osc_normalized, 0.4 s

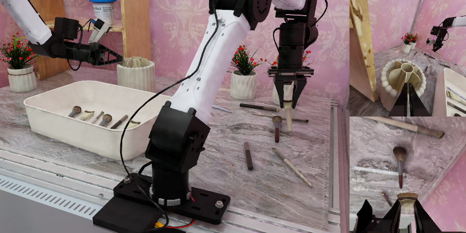R 388 -450 87, -15 -9 -98, 21 -98 6, 25. L 468 95 132, 41 -90 -16, -85 -44 30, 4. Camera -438 -509 378, 84 38 -39, 41 -91 0

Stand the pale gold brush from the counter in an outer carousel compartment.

[0.027, 0.232, 0.157, -0.012, -0.128, 0.075, 0.60, 0.000, 0.000, 0.000, 0.000, 0.000, 0.000, 0.90]
